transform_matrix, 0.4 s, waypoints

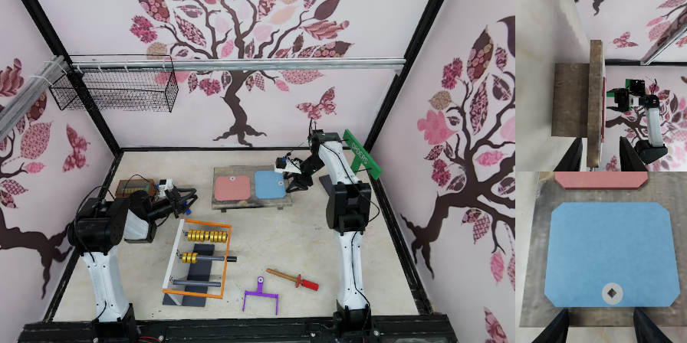R 473 -182 102, -2 59 -81, 100 4 0, 61. L 437 169 91, 53 -85 -6, 2 -6 100, 35. Camera -124 -51 889, 64 -2 -77, -2 -100 0
right matrix: -0.027 0.999 -0.023 0.473 0.807 0.035 0.589 -0.182 0.590 -0.002 -0.808 0.102; gripper: 0.061
left matrix: 0.849 0.022 0.528 0.437 0.528 -0.061 -0.847 0.169 0.013 0.998 -0.064 0.091; gripper: 0.035

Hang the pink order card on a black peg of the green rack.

right matrix: -0.025 1.000 -0.005 0.475 0.781 0.023 0.624 -0.157 0.624 0.012 -0.782 0.098; gripper: 0.060
left matrix: 0.849 0.022 0.528 0.437 0.529 -0.061 -0.847 0.170 0.014 0.998 -0.064 0.091; gripper: 0.034
